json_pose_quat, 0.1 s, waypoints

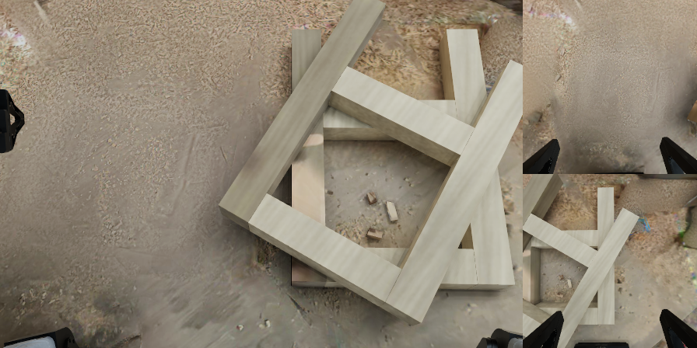R 273 -351 312, 46 1 -89, -1 -100 -2, 95. L 277 351 315, 47 -1 -88, 0 -100 2, 95. Camera -1 -1 859, 36 3 -93, 0 -100 -3
{"right": {"position": [0.273, -0.351, 0.312], "rotation": [0.008, -0.972, 0.008, -0.236], "gripper": 0.095}, "left": {"position": [0.277, 0.351, 0.315], "rotation": [0.007, 0.970, 0.004, 0.245], "gripper": 0.095}}

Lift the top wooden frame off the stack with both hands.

{"left": {"position": [0.287, 0.321, 0.305]}}
